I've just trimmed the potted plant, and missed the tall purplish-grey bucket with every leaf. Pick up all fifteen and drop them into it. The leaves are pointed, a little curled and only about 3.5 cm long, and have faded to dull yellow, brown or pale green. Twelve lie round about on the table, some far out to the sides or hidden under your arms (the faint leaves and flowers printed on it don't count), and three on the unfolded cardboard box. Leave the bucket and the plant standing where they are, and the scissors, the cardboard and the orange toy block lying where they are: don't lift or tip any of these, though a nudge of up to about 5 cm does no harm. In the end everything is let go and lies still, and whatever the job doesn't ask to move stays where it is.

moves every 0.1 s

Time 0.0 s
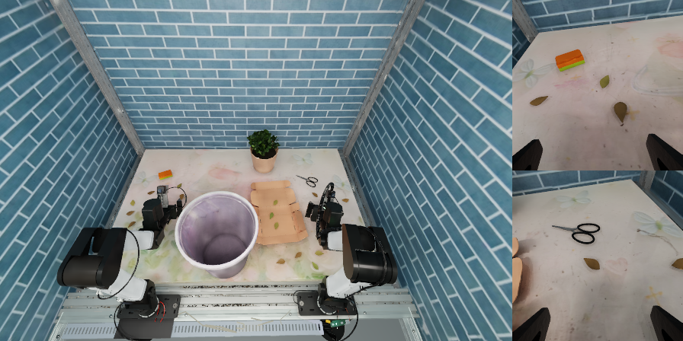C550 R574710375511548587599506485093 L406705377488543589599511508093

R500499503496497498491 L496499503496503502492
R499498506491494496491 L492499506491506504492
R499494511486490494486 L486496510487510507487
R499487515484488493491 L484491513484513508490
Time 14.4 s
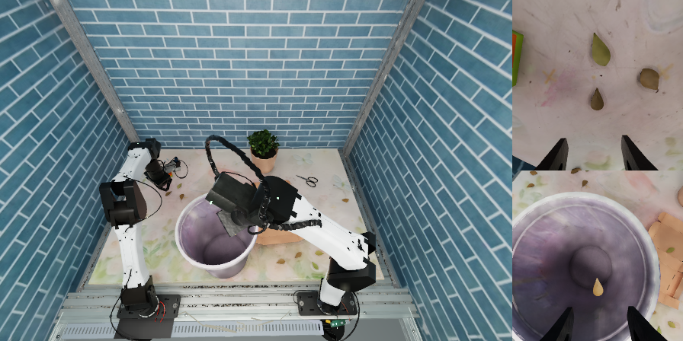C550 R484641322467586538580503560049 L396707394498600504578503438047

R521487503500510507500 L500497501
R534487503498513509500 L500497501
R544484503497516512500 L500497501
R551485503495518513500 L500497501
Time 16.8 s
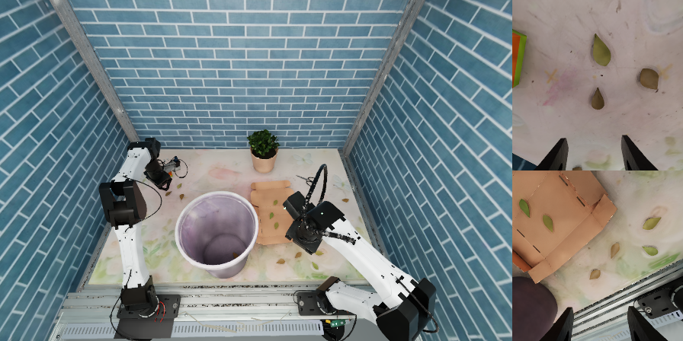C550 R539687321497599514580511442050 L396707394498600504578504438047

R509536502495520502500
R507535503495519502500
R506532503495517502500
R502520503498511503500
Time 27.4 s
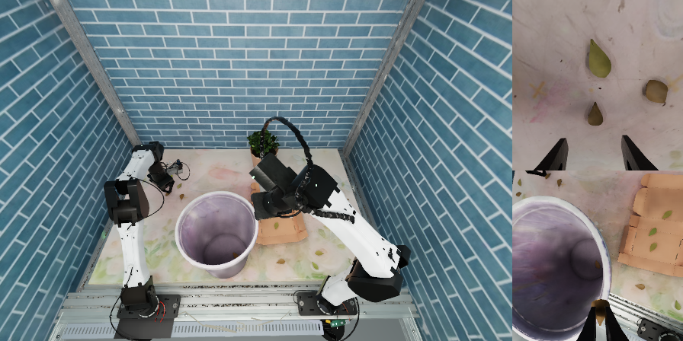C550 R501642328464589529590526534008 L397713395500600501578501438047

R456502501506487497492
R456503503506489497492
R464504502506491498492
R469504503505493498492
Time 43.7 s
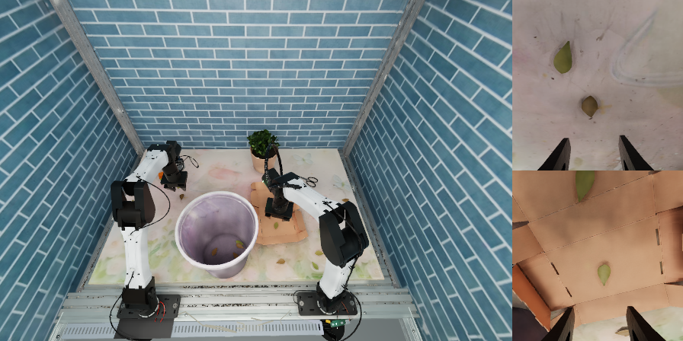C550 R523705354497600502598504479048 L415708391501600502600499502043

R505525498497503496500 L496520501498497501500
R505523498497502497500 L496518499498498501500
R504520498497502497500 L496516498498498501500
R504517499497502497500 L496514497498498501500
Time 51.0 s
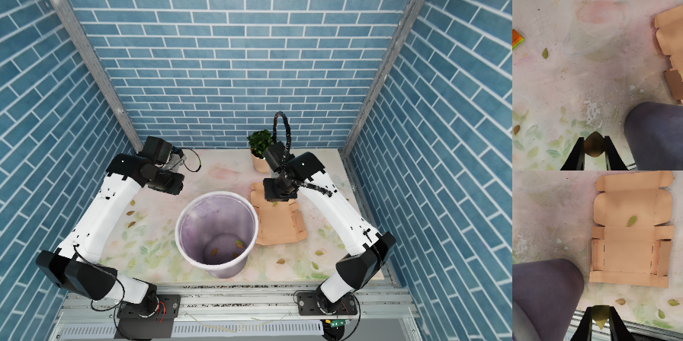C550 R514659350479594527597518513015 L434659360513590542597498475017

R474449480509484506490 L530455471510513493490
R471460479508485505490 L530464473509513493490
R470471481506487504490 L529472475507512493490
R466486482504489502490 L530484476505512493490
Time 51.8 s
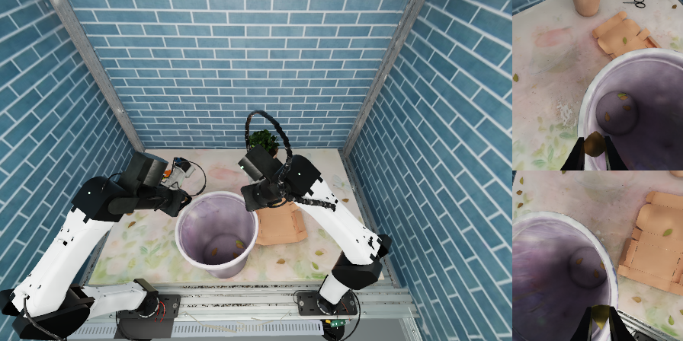C550 R495642334465589530589521541015 L451642336537579548584493446017

R459503487505497502490 L536508485503509490490
R462503491505499503490 L533507491503507491490
R466501495505500504490 L530504495503505491490
R476499503504502504535 L523501505503502493530
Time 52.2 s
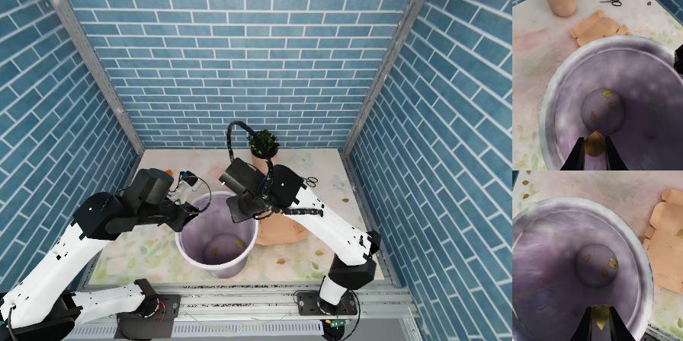C550 R487644328466589530587519545019 L457644328546576545578489438020

R484498507503502504535 L517500511502500495530
R492496515502504504526 L508499522500498497523
R497495520501506505500 L502501529499497499500
R504495528500509505500 L495501538497496500500
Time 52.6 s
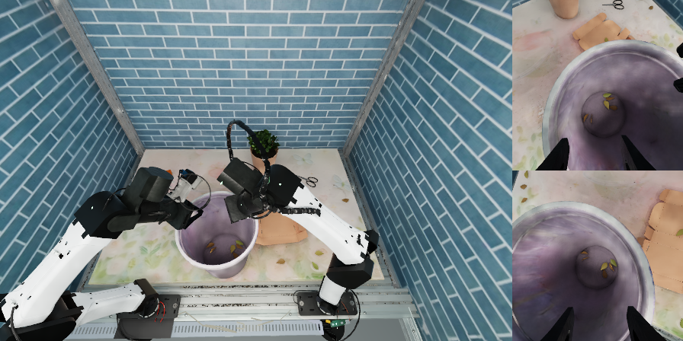C550 R487645329466589531588519543048 L457644330546576546580488441045

R510497534498511504500 L492501542496497502500
R512499535496511504500 L489502542495498502500
R513502533494511504500 L488505541494499503500
R513507530493510504500 L487510539494500503500
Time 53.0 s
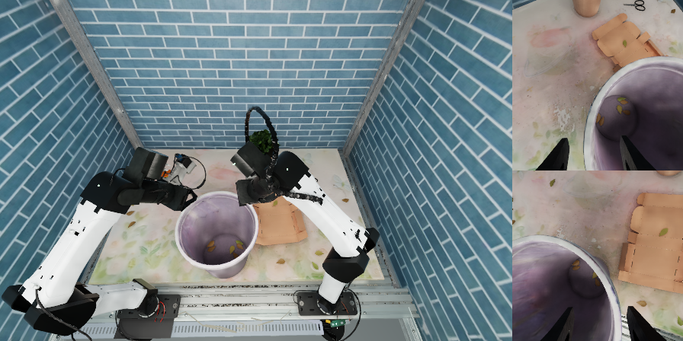C550 R494644341470589533594521528048 L450644342539579547585489449045

R512509528493510504500 L487512539494501504500
R511512527493509503500 L486516539493501504500
R509515527493509503500 L486519540493501504500
R508519526493509502500 L486524539494500504500
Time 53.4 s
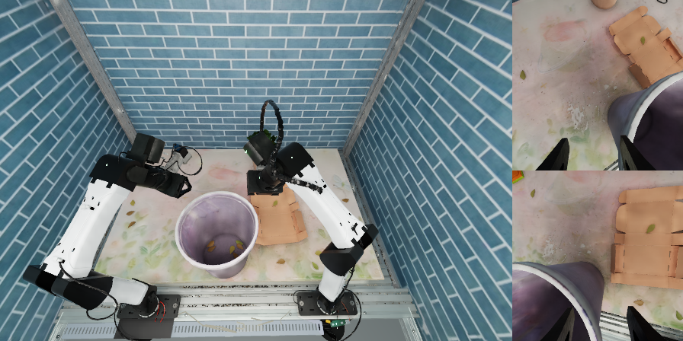C550 R501647349474591531596523514049 L443647353533584543588490453045

R507521525493509502500 L486528537494500504500
R506526523493509501500 L487530536495500504500
R505529523493509501500 L486531538495500504500
R504532524494509501500 L486532540496500504500
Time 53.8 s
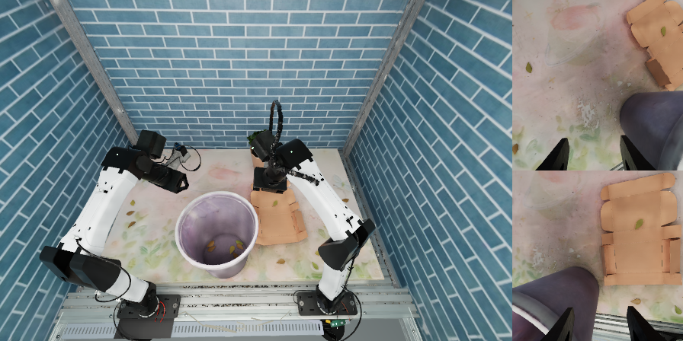C550 R507655356480594526598521500049 L436657361526590535589491456045

R503531525495509501500 L485533542497499504500
R503532525495509501500 L485534542498499504500
R502532525495509501500 L484534542499499504500
R502534524495509501500 L483535542498499505500
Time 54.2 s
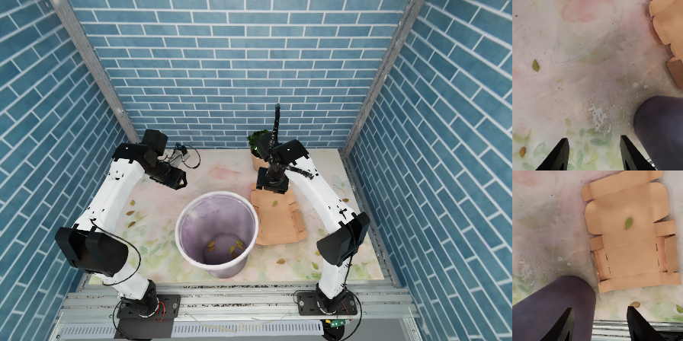C550 R511662361484596522598518489049 L431664369522592532590493458045

R503535523495509500500 L483537541498499505500
R503536523495509500500 L482538541497499505500
R504536523495509500500 L481538541497499504500
R505537523495509500500 L481537541498499504500
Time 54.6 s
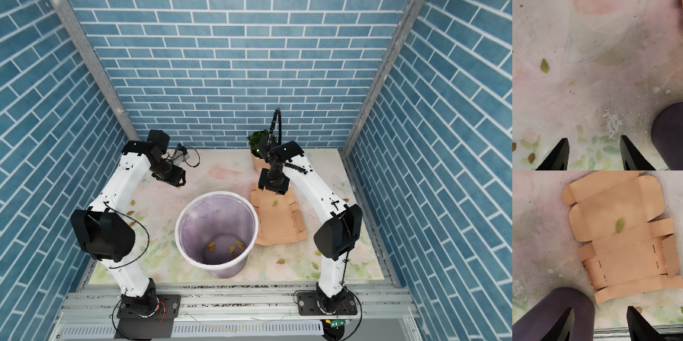C550 R515673366490598516596514477049 L425675378516595527592496460045

R505537522495509499500 L481538540498498504500
R505538521495509499500 L481539538497498504500
R506538521495509499500 L480539539497498503500
R508539521494510499500 L479540538496499503500
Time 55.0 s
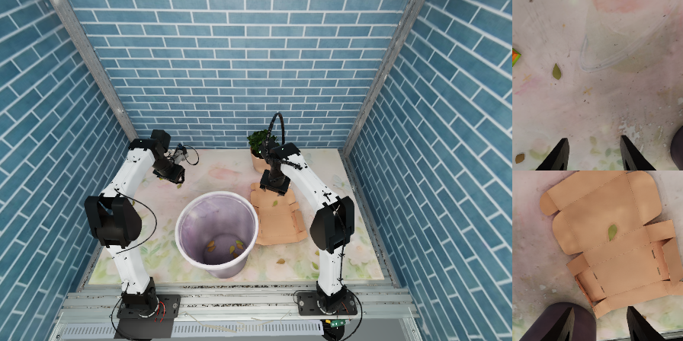C550 R518683371493599511594510467049 L420684388512596523593498462045

R509538521494510498500 L478541537496499503500
R509539520494510498500 L479543535495499503500
R508537519494510498500 L480544532494499503500
R507534519496509499500 L482544527494499503500
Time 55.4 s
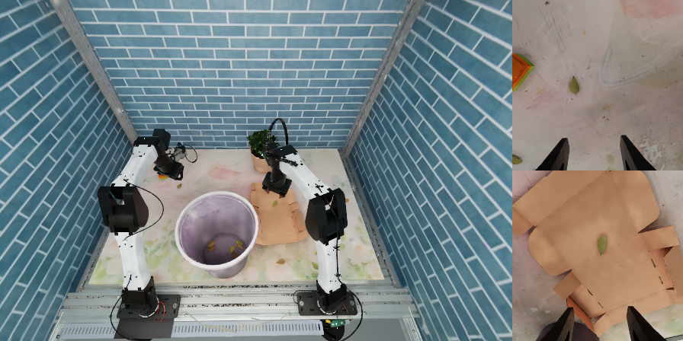C550 R521694376498600503590503457049 L414693398508597521593500464045

R507531518497508499500 L483543522494499503500
R504520515499505500500 L488534513494499502500
R502518513499504500500 L489532511495499501500
R501518512499504500500 L490531509495499501500
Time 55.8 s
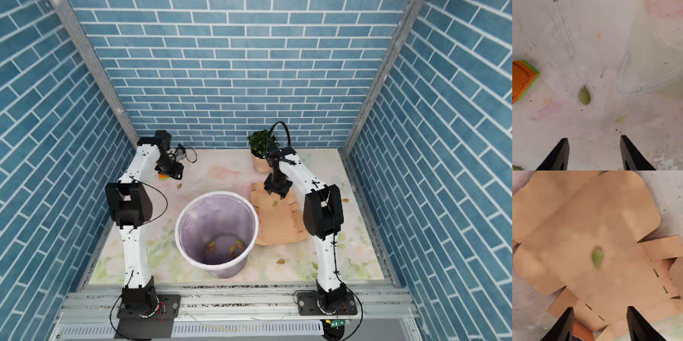C550 R523701378499600500588501452049 L411699403506598519593501464045

R501516511 L492530508495499500500
R501518509 L492533507495499500500
R501517508500502500500 L493533505495499500500
R501516507 L494530505496500500500
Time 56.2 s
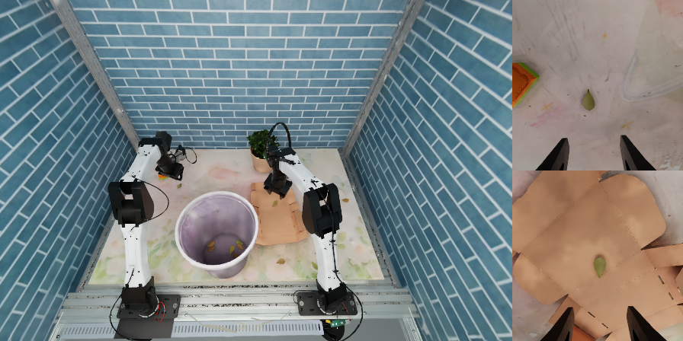C550 R523703380499600501587501450049 L409703404506598517594501465045

R502519505 L494530505496500500500
R503521503498502499500 L495530506497500500500
R503522502497502499500 L495529507
R502522501497501499500 L495530506
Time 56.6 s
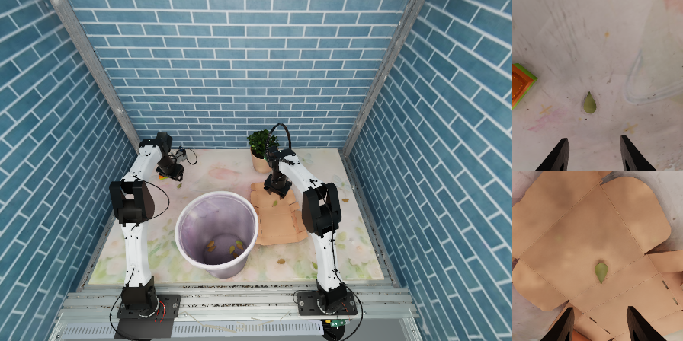C550 R524705381499600501586501449049 L409705405505598517593501464045

R502522501 L495531505
R502519500 L495531503497499500500
R502515500 L495530501496499500500
R502513501 L496529501496499500500
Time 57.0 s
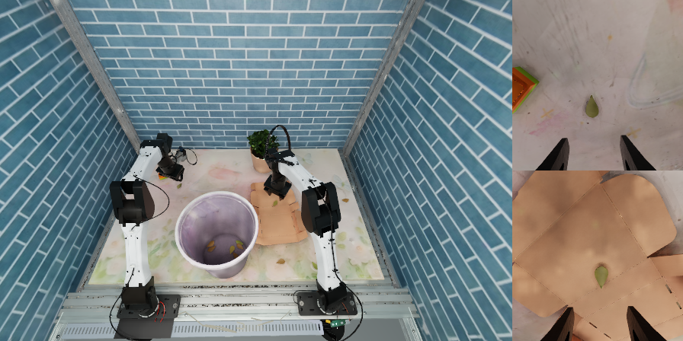C550 R524707381499600500586501449049 L409706405505598518593502464045

R502513500 L496527501496499499500
R502513500 L496527500495499499500
R502513500 L497527500495499499500
R502511499 L497524500496499500500
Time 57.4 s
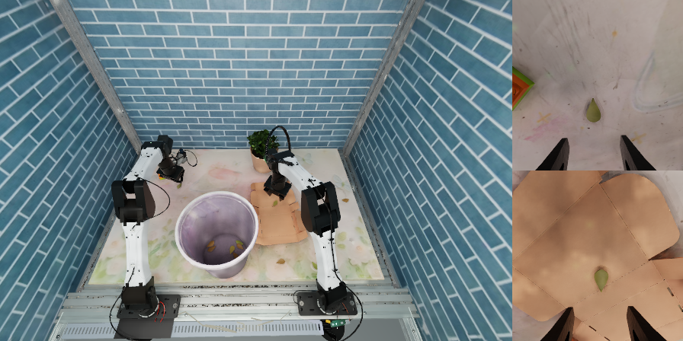C550 R524709381499600499586500449049 L408711405505599515594501465045

R501507499 L498513500
R500502500 L500502501
L500497501
L500497500
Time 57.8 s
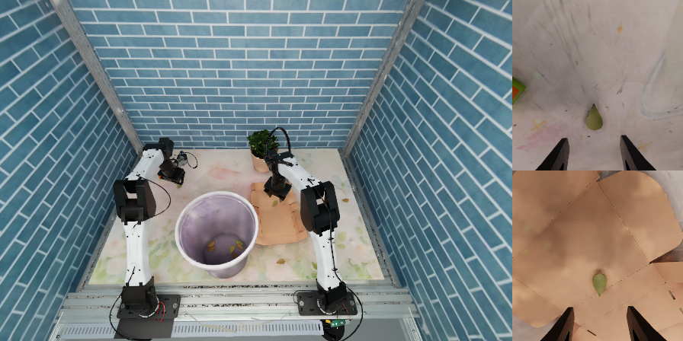C550 R524711381500600499586500449049 L408713406505599514594500465045

L500497500
L500497499
L500497499
L500497499
L500497499
L500497499
L500497500
L500497500
L501497500
R500511504501500500500 L500507503501500500500
R500522507503500500500 L500517506503500500500
R500522507 L500516506
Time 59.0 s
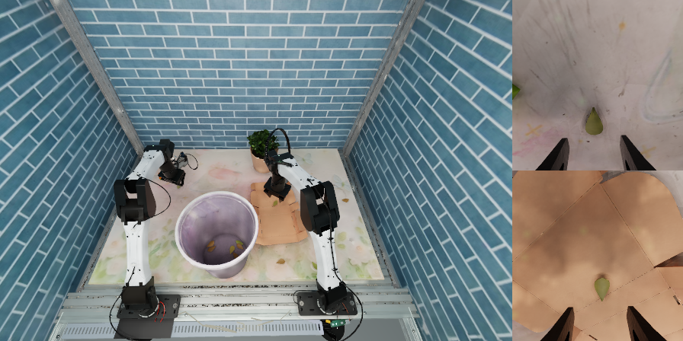C550 R524713382499600499586500449049 L408717405505599513594500465045

R501521505 L500514506
R502515506501500500500 L500508508503499500500
R503513503 L500508505
R504515499499500499500 L500510501500499500500
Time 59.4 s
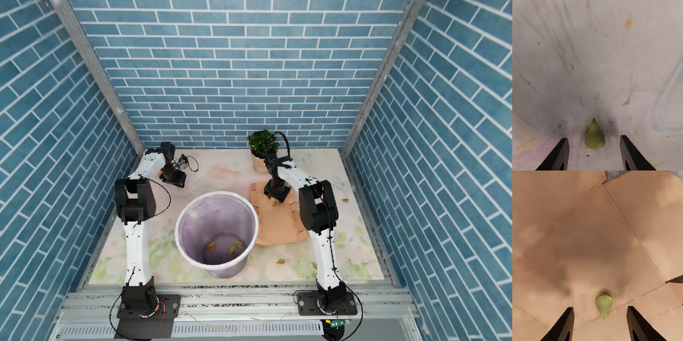C550 R524718383499600500586501448049 L408720406505599514594500465045

R503512498 L500509500
R501508499 L500505501
R501505500 L500504502
R501503499 L500504502
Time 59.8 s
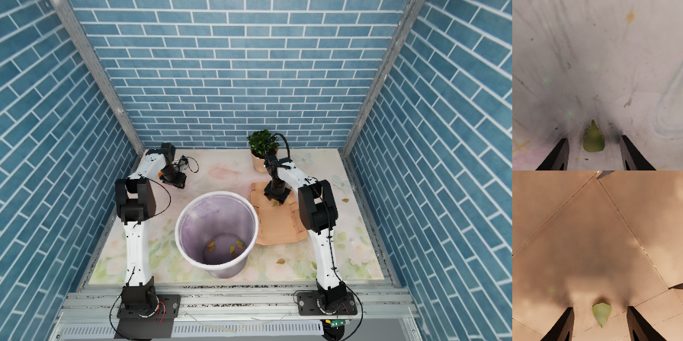C550 R525720382500600499585500448049 L408721405505599514594500465045

R501503499 L500504502
R501503499 L500504501
R501502499 L500504501
L500504501
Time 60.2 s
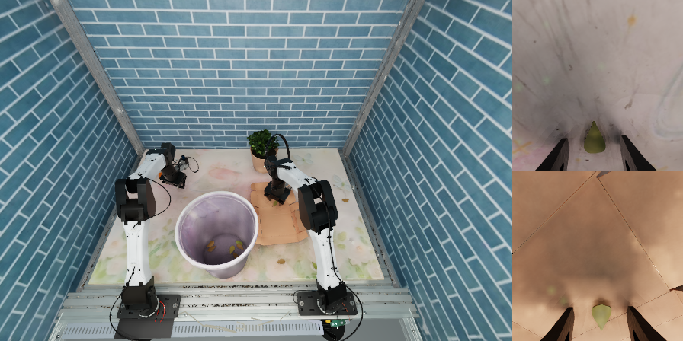C550 R525720382500600499586500448049 L408721406505599515594500466045

R501500500500500500460 L500503500499500499460
R501499500500500500460 L500502500499500499460
R500492500500500500470 L500496500499500500475
R500485500500500500483 L500491499499500500484
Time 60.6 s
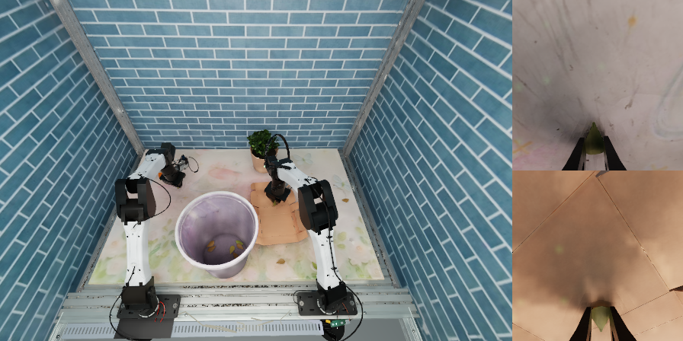C550 R525720382500600499586499448016 L408720406505599515594500466015

R500478500500500500484 L500483500499500500485
R500471502501500500485 L500478500500500500485
R499474503 L500482500
R500480501 L500490497
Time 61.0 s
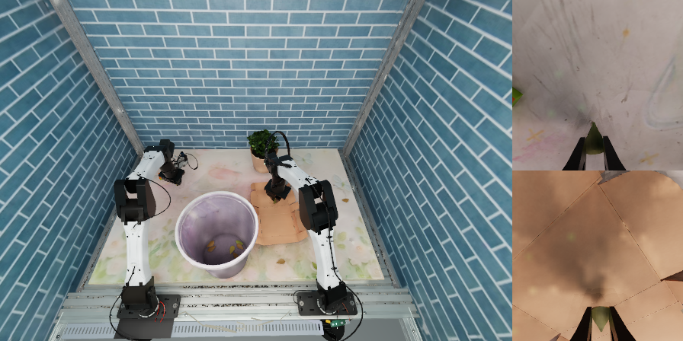C550 R525717383500600498586499449016 L408716406505599515594501466015

R500485500 L500494496
R500487500 L500494498
R499487502 L500494499
R499487502 L500494499
